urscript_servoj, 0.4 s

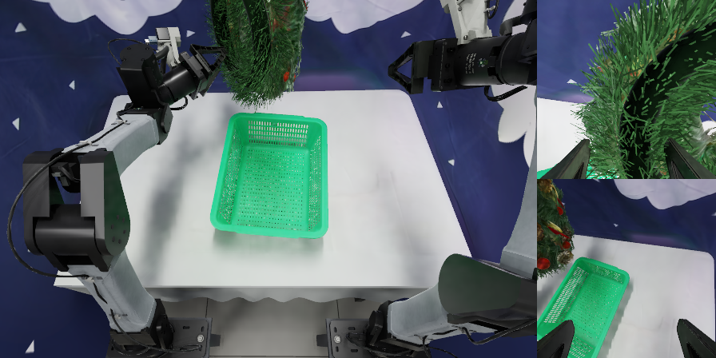R joints -14 95 122 -76 -30 -17, 385 -240 397, 67 34 -66, 31 -94 -17, 92. L joints 0 111 77 30 45 -59, 544 116 281, 71 -70 -5, -29 -37 88, 67. Camera -7 2 727, 49 0 -87, 1 -100 0
servoj([-0.2469, 1.6522, 2.1215, -1.3266, -0.5170, -0.2951]) # right
rq_move(0) # right
servoj([0.0061, 1.9317, 1.3387, 0.5184, 0.7783, -1.0312]) # left
rq_move(69) # left

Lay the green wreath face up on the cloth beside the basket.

servoj([-0.2618, 1.7574, 2.2726, -1.2899, -0.6975, -0.3479]) # right
servoj([-0.0633, 1.9820, 1.3458, 0.6818, 0.7936, -1.1825]) # left
rq_move(130) # left
